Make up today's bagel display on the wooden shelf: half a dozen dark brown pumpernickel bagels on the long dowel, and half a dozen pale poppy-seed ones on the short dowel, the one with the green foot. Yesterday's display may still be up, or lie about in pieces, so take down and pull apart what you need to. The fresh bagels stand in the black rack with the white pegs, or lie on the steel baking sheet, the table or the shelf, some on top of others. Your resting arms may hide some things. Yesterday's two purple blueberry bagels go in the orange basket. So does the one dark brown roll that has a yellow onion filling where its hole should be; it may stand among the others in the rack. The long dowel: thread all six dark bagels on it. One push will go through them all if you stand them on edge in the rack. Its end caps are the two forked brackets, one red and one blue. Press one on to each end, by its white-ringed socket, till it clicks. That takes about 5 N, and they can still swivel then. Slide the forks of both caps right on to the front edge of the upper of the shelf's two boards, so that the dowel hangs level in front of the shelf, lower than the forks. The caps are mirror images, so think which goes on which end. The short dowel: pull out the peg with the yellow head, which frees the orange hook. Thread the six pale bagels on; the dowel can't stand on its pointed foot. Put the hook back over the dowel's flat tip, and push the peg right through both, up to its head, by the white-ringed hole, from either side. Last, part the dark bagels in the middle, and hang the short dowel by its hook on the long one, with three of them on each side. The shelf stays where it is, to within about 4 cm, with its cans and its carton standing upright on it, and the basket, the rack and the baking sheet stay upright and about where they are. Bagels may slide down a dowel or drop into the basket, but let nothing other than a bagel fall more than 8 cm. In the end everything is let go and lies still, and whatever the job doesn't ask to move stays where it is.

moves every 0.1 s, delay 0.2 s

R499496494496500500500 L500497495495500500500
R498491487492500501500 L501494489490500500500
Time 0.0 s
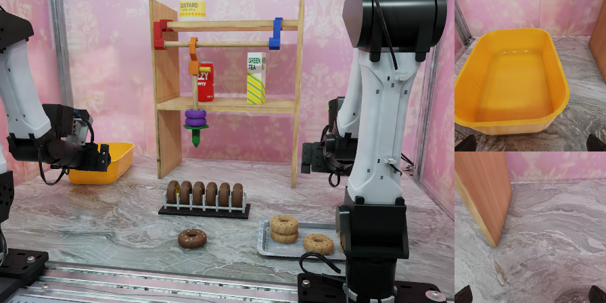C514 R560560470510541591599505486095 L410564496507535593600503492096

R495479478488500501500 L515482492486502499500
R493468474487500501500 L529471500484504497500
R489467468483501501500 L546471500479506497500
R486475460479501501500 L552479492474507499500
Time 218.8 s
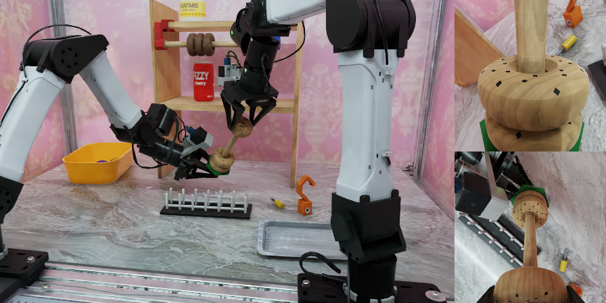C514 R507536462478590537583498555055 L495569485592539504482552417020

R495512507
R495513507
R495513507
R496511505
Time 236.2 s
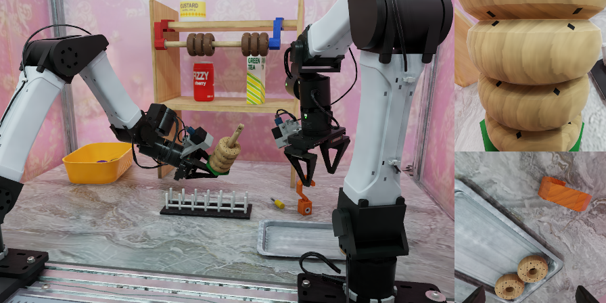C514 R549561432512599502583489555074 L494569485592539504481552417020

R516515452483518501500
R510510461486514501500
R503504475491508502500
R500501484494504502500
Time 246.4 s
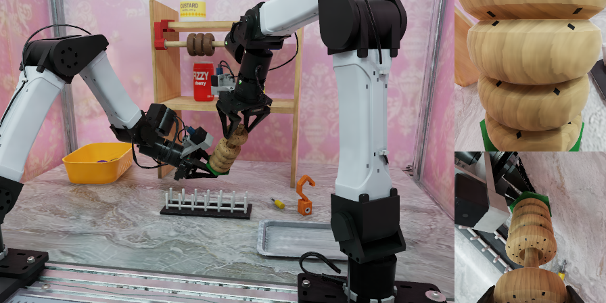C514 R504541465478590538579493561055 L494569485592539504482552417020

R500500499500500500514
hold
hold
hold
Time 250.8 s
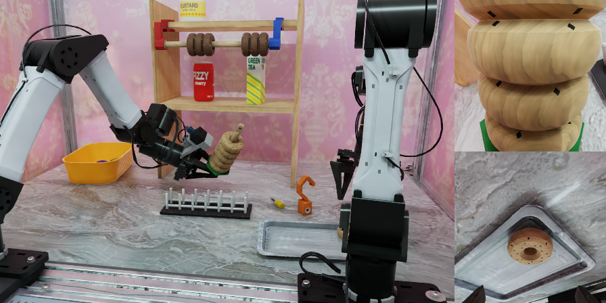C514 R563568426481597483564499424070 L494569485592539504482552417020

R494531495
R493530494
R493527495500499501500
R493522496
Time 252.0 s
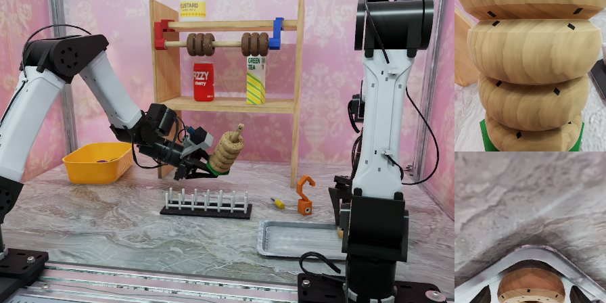C514 R562582425480597483565500424064 L494569485592539504482552417020

R498502497
R499501498
hold
hold
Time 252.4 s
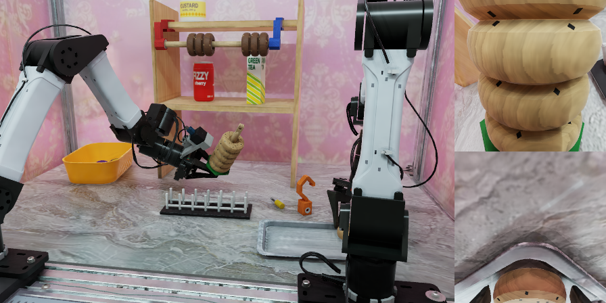C514 R561582424480596482565499424064 L494569485592539504482552417020

hold
R500500500500500500479
R500500500500500500479
R500500500500500500488
R500500500500500500489
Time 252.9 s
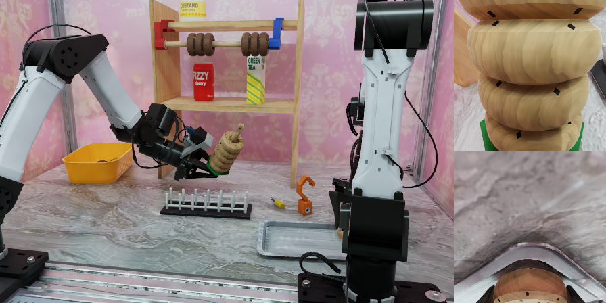C514 R561582424480596482565499424055 L494569485592539504482552417020

R500500500500500500489
R498486499
R497473498499500501490
R489459515506496500490
R484449536515492500490
R471445549521487501490
R463446552523485502490
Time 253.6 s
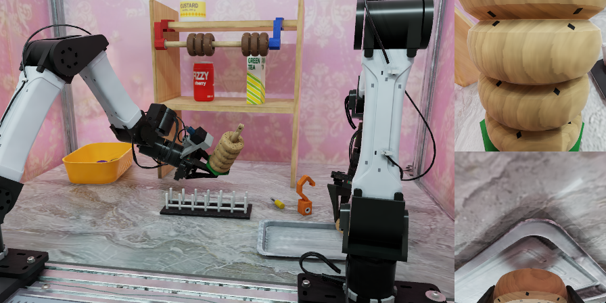C514 R558575428481597485568502427055 L494569485592539504482552417020

R455445546523484504490
R452443543524484505490
R449439536524484506490
R447436532525484507490
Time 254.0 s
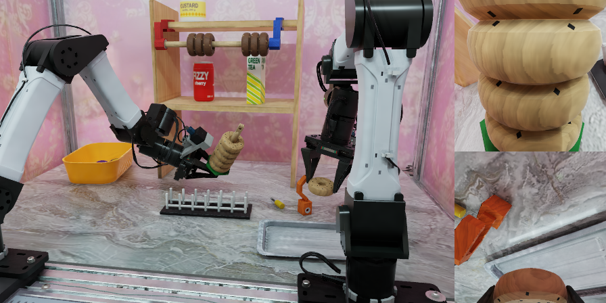C514 R544560443479598503581519444055 L494569485592539504482552417020

R444433525524484509490
R443432520524484510490
R445432515523485510490
R448433511523486511490
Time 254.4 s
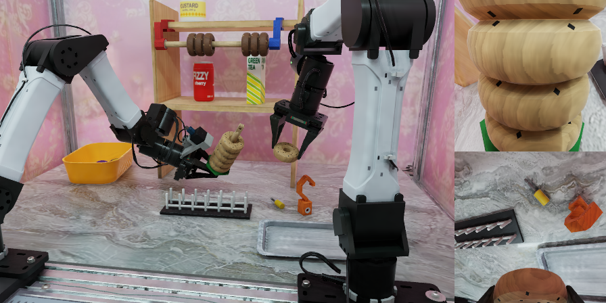C514 R526544451470594518588534466055 L494569485592539504482552417020

R459454514519490509490
R469474519515494507490
R480491521511497505490
R486499521508499503490
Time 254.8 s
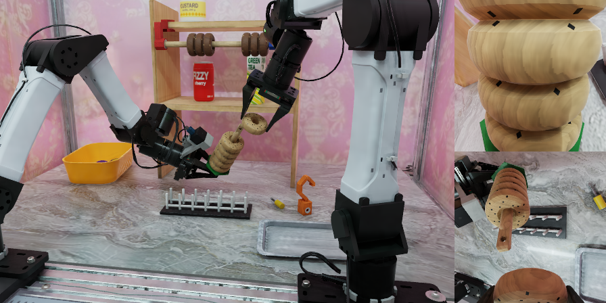C514 R512532452461588527588544484055 L494569485592539504482552417020

R491499518506500503490
R495497513505500502490
R497494511506500502490
R497492510506500502490
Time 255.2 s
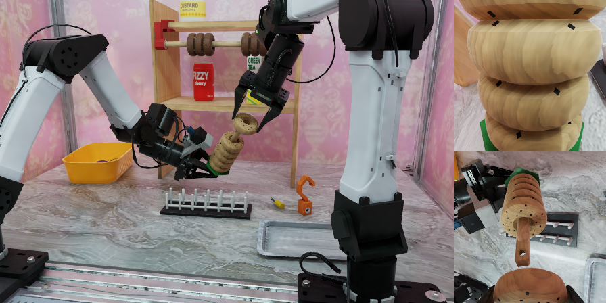C514 R509534455459587528588546485055 L494569485592539504482552417020

R497492509506500502490
R497492509505500502490
R498493507505500502490
R499494505503500501490
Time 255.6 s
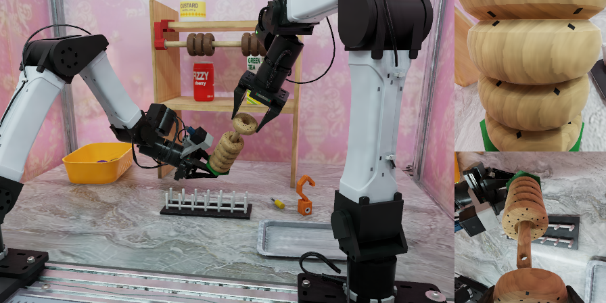C514 R509533457459586530587547486055 L494569485592539504482552417020

R499495503
R500496501
R500497501
R500497501
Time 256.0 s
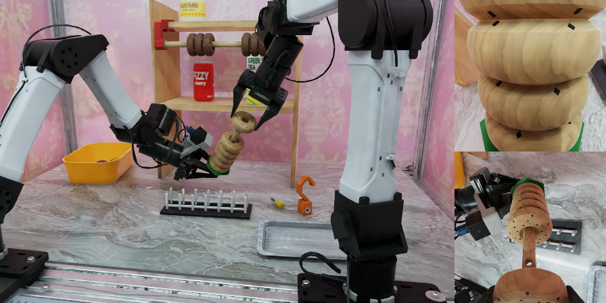C514 R508532458458585531587547487055 L494569485592539504482552417020

R500497501
R500497501
R500497501
R500497501
R500498500
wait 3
R500502501
R499504503
R498508506
R496511508
R494516511
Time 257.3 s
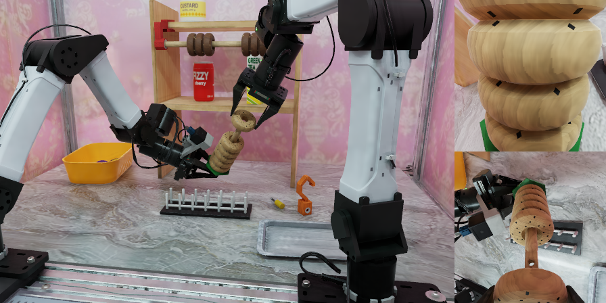C514 R508532458458585532587548487055 L494569485592539504482552417020

R493520511
R492521510
R493519508
R493518509
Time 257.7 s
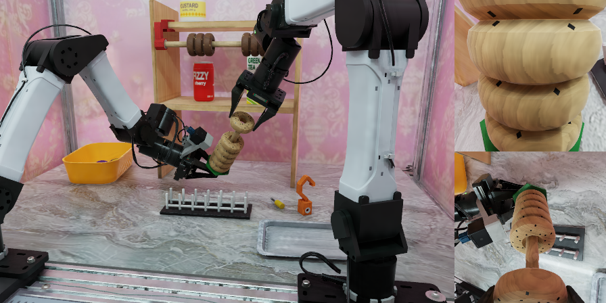C514 R507534461458585532587548487055 L494569485592539505482552417020

R493517508
R493517508
R493517508
R493518508
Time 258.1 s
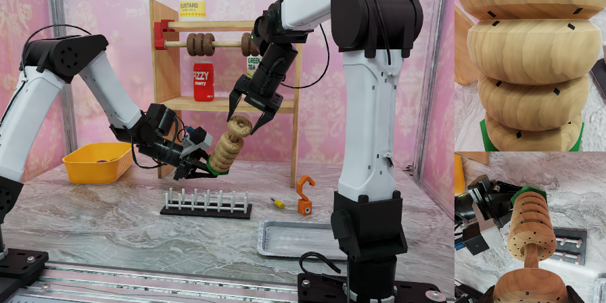C514 R506536462458585532587548487055 L494569485592539505482552416020

R494516507
R495514506
R496512504
R496511503
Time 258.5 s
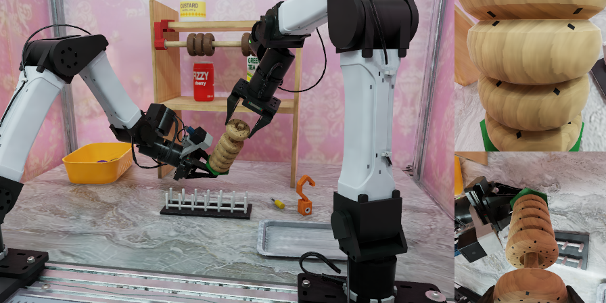C514 R505538464458585532587548487055 L494569485592539505482552417020

R496511503
R496510503
R497509503
R498506501
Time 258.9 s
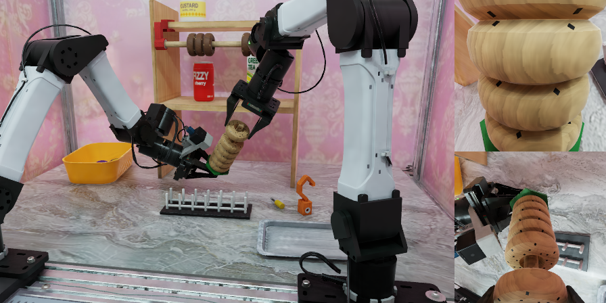C514 R505539464458585532587548487055 L494569485592539504482552417020

R500503499
hold
hold
hold
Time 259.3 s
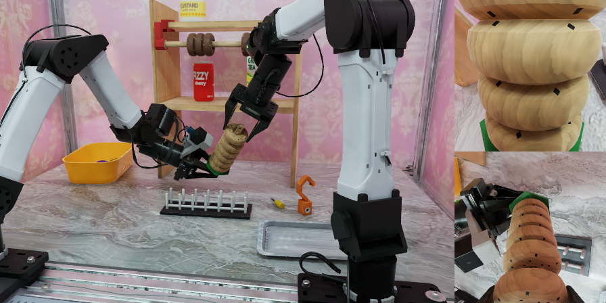C514 R504541465458585532587548487055 L494569485592539504481552417020

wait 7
R500500499500500500520
R500500499500500500520
R501500499500500500514
hold
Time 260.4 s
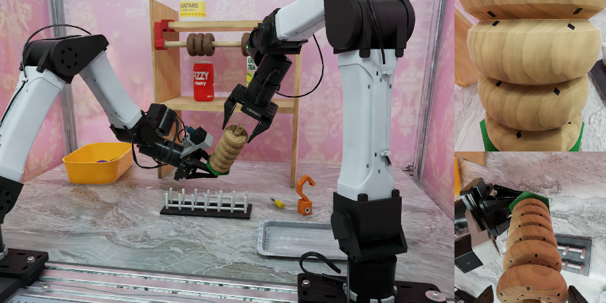C514 R504541465458585532587548487073 L494569485592539504481552417020

hold
hold
R506490490499500500500
R511482480498500499500
R520475472501493493500
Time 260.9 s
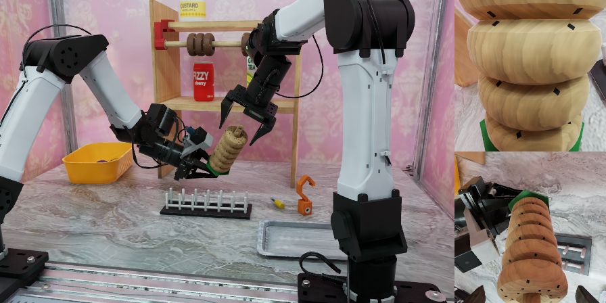C514 R504541464458585531587548487074 L494569485592539504481552417020

R527471469506487487500
R531483472509477478500
R532496477511469470500
R531507481510462465500
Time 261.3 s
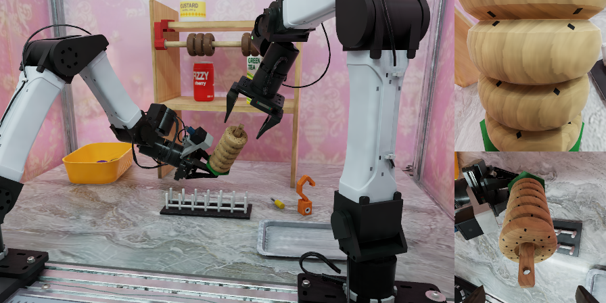C514 R509535455462587530591541497074 L494569485592539504481552417020

R531514482509459463500
R531514481506456463500
R532515480504455463500
R534512481501454463500
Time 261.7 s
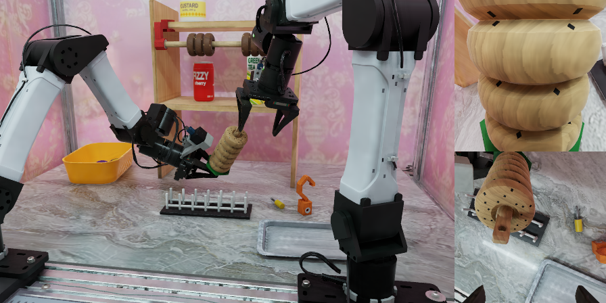C514 R517538449480594526594511533074 L494569485592539504481552417020

R534511481499453463500
R533508484497453464500
R533507486495453464500
R532506491493452465500
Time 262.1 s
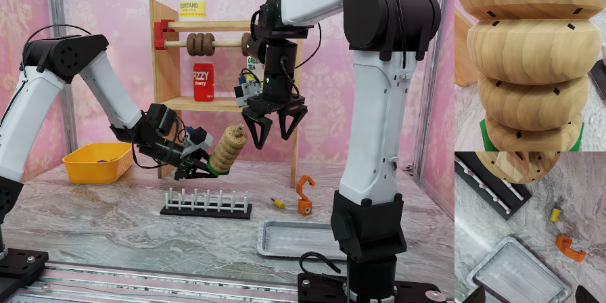C514 R524542444500598522569484570074 L494569485592539504481552417020

R531507495491452465500
R528509502488453465500
R526512508485453465500
R522519518483456466500
